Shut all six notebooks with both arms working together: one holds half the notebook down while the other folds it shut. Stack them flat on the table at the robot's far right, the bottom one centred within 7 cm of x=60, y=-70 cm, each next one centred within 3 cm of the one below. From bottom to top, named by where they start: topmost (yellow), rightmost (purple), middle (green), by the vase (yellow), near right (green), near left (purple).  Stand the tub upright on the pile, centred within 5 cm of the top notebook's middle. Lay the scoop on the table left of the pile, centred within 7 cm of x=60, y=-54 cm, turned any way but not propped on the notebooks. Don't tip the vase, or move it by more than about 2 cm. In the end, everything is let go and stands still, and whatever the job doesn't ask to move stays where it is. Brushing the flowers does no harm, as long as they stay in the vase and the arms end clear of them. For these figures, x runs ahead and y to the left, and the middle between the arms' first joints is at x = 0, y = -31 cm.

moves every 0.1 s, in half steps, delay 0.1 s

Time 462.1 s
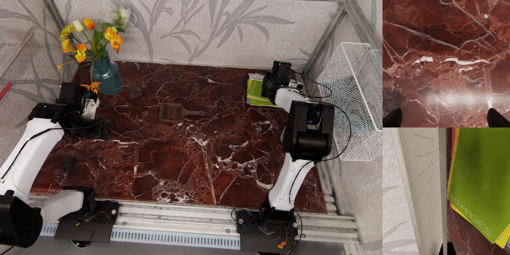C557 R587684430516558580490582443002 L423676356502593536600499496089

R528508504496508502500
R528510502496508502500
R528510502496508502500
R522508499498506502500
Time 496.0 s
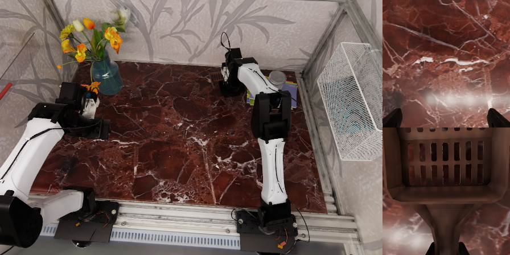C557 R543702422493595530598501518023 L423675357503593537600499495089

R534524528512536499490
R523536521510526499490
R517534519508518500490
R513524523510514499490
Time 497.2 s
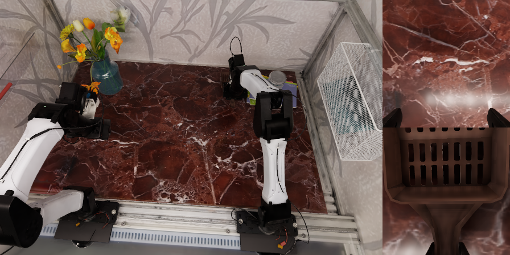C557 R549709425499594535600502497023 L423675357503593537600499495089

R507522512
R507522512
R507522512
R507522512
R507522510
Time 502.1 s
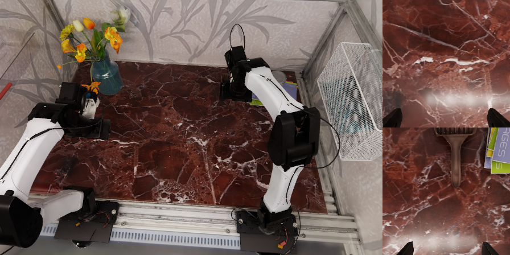C557 R543677398502593536600500495070 L423675357503593537600499495089

hold
hold
hold
hold
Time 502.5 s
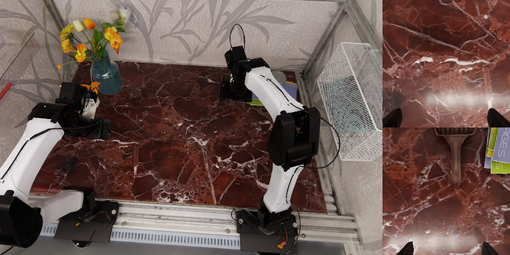C557 R543677398502593536600500495070 L423675357503593537600499495089

done
